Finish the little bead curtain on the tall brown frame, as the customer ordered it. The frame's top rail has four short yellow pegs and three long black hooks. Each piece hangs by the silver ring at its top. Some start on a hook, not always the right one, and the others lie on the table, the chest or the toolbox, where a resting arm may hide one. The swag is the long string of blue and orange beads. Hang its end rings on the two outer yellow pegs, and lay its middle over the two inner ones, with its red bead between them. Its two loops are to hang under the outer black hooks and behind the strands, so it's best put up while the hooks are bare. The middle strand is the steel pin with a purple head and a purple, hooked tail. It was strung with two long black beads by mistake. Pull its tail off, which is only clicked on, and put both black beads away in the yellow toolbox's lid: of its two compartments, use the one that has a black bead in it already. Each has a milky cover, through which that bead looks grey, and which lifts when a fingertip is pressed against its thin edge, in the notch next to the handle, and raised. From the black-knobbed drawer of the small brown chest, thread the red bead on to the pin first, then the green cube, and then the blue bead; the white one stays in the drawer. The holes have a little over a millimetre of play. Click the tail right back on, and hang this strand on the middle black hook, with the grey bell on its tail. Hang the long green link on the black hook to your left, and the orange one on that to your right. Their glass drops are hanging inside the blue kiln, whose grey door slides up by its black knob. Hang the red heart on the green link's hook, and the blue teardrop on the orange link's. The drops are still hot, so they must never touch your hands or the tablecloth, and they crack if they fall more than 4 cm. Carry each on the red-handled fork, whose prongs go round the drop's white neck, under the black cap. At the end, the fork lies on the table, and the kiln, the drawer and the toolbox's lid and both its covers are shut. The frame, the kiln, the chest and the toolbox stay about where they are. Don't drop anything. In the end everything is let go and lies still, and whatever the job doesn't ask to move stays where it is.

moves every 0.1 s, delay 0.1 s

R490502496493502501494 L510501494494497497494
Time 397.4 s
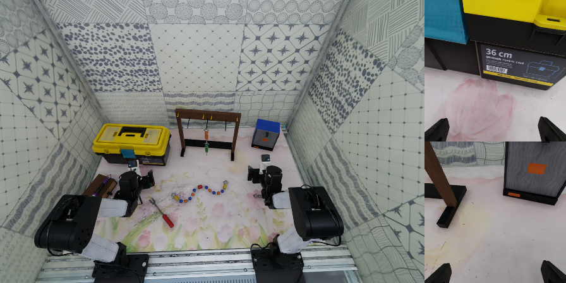C550 R559703376492544590600503507088 L413706367490548587599494515088

R480504492486503502494 L520503487487493495494
R473503490480505503491 L527502483482490493491
R473500490478507503494 L526500482480487492493
R478506486475510503491 L520506477476484492490
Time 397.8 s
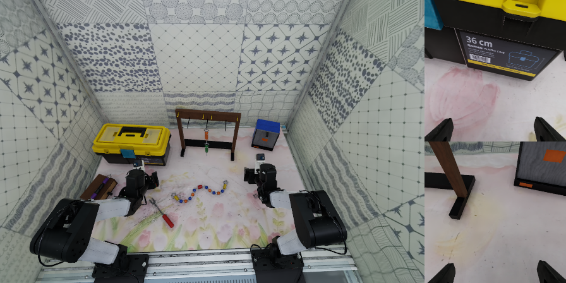C550 R551703374491554584600505508079 L422705365491557582598490517078

R480514480472511502494 L517513471473483493494
R481516477471511501491 L517514469473482494491
R480515477471511501494 L517513468473482494494
R480515477471511501491 L517514467472483495491
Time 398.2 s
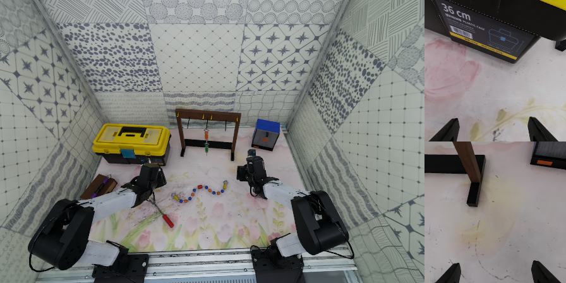C550 R542703371493571570600508502068 L432705361490573568594485530067

R481518475470511500493 L516515466472483495494
R481517473470511500490 L517513465472484495491
R481515473471511500494 L519512464472484494493
R480513473471510500491 L521511464472485494491
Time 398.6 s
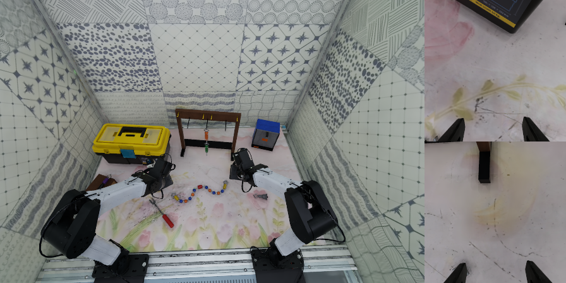C550 R533706368496586551599509493056 L440707355489587548588486545055

R478511473471510500494 L522510464472485494494
R478510473472509501491 L521509464473486495491
R481509472474508501493 L517507466475487495493
R486508473477507500500 L513505469478489497500
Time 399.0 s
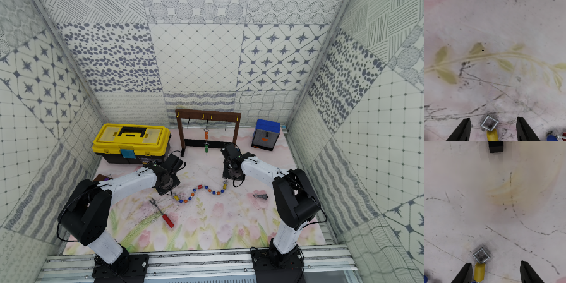C550 R524708364498595530599507484045 L450709350494596528580488558044

R492506477482505499500 L506504475483492499500
R493504480485504499494 L505503478485494500494
R494503482487503500494 L504502480487495500494
R493502484488503500500 L505501482488496500500
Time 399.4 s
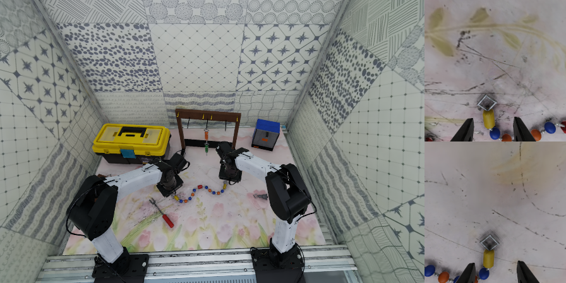C550 R521709360498599516598505479039 L454710345497599515575492565038

R492502486488503500500 L505501483488496500500
R492502487489502499500 L505501483488496500500
R492502487489502499500 L505501484489496500500
R493502486489502499500 L504501483489496501500
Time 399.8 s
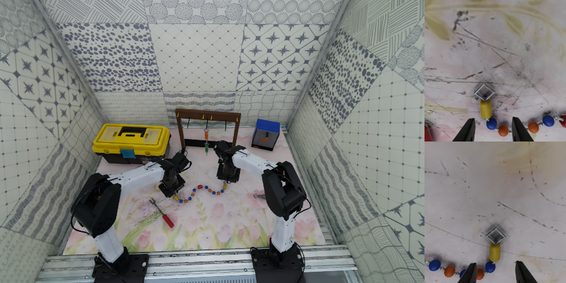C550 R518710359497600509597505477037 L457710343500600508573494568037

R496501487490502499500 L501501485491497502500
R499501488492502498500 L499501487492498502500
R500501489494501498500 L496500489493499503500
R501501490495501498500 L496500490494500503500
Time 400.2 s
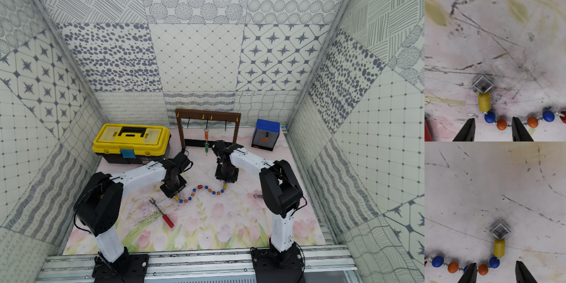C550 R517710358497600505597504476037 L458711342502600505571496570037

R500501491495501498500 L496500491495500503500
R500501492495501498500 L495500491495500503500
R500500493496500498500 L496500492495500503500
R501500495 L497500494496500502500
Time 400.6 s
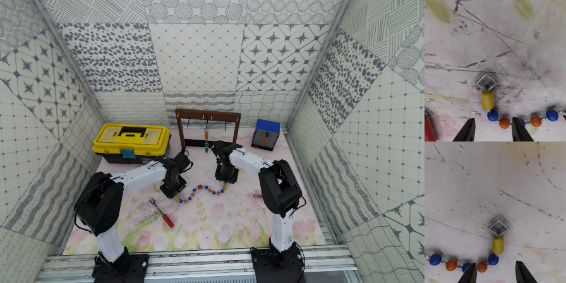C550 R516710357498600502597502475037 L458711341501600502571498570037

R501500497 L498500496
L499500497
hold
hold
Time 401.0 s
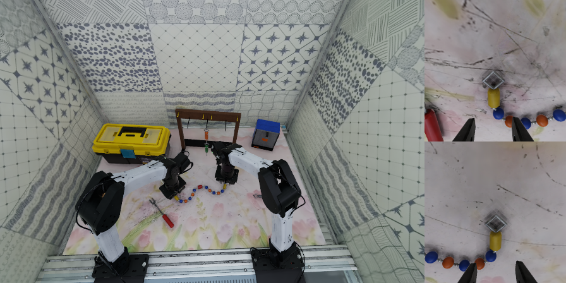C550 R517710355499600500597501475037 L457711339499600499571501570037

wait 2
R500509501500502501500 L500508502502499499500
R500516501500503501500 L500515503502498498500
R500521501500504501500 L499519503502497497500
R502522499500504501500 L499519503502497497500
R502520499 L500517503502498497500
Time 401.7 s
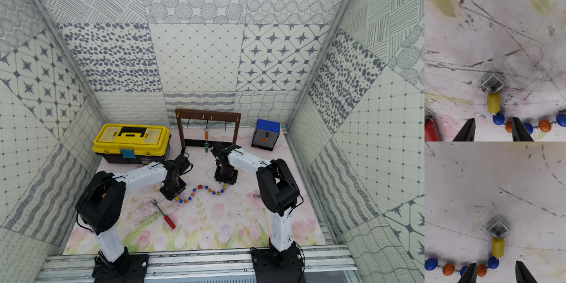C550 R516713356499600500596501473037 L458713339501600500571500571037

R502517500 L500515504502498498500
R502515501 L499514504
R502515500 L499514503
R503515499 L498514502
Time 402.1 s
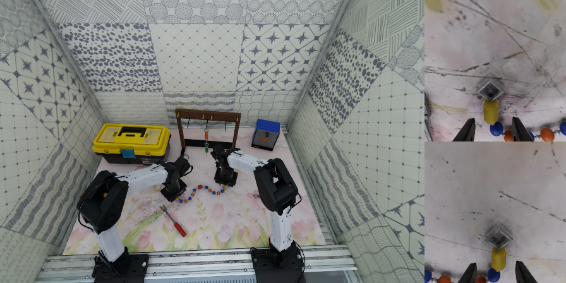C550 R516717356498600500596502472037 L458717339502600501570498571037

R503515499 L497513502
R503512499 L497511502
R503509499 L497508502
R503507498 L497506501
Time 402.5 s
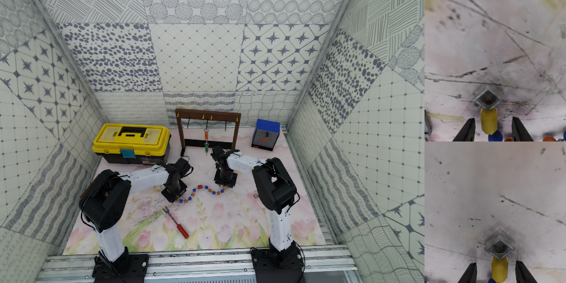C550 R516719356498600500596502472037 L459719340502600501570498571037

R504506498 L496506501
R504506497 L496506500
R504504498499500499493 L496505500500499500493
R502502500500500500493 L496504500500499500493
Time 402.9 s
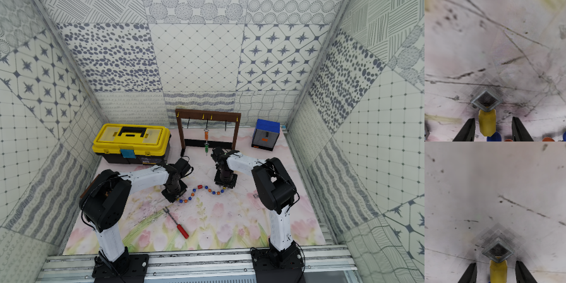C550 R516721355498600500596502472036 L459720340503600501570497571035

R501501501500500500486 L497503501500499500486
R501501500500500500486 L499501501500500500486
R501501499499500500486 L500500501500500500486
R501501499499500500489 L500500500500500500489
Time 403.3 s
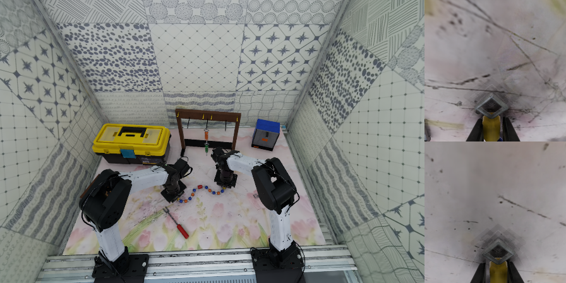C550 R516721355498600500596502472017 L458721340503600501569497572017

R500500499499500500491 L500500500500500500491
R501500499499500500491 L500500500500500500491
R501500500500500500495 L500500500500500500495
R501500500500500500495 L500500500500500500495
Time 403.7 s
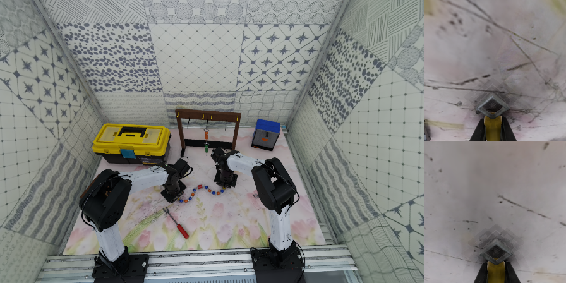C550 R516721355498600500596502472014 L458721340502600501569497572014

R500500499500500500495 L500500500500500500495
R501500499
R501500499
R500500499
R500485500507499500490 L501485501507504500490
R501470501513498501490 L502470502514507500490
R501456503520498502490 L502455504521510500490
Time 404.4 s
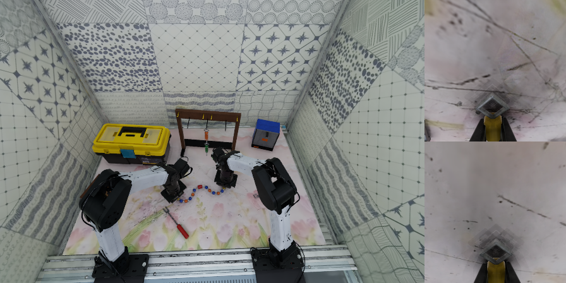C550 R517721355498600501596502472014 L457720340502600502569497572014

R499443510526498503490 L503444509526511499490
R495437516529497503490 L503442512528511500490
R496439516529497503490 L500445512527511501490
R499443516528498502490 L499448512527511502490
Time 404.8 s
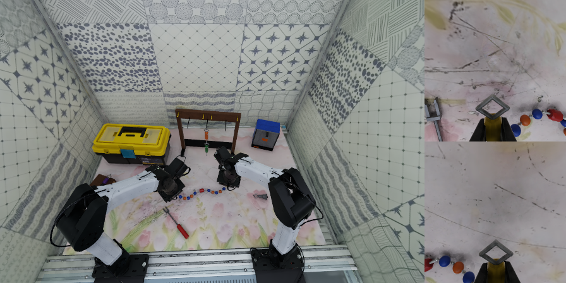C550 R518707354494598518596511475014 L458706341505597524575481563014

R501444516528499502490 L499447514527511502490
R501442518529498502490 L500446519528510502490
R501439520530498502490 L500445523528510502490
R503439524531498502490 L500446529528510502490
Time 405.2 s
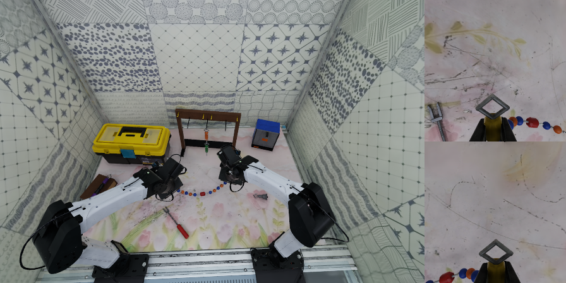C550 R519694356490592539596519479014 L458692343508589544581469550014

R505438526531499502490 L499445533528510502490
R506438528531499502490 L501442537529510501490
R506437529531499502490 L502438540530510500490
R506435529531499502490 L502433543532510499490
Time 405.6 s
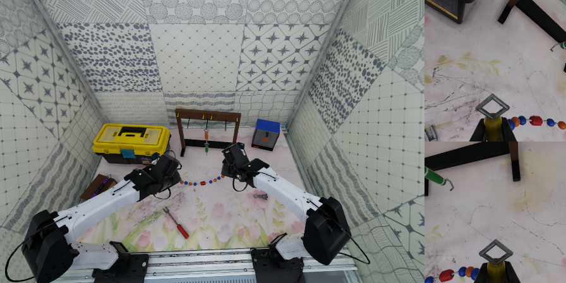C550 R520681360486580558596526487014 L458681350511579560586462534014

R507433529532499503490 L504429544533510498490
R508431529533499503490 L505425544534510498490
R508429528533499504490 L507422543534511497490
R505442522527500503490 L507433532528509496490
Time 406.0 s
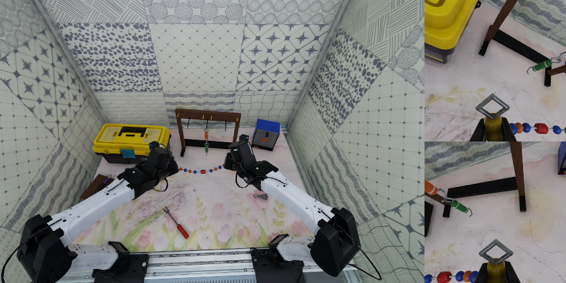C550 R521669366482565574595531496014 L457671361516565575589459517014

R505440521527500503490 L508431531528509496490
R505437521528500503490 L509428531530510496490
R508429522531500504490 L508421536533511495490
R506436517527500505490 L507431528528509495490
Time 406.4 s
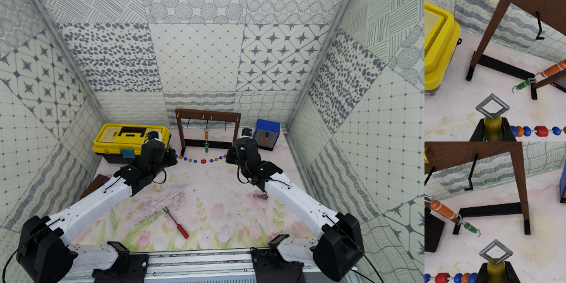C550 R522659372480552583595532503014 L457660369522550584590457502014

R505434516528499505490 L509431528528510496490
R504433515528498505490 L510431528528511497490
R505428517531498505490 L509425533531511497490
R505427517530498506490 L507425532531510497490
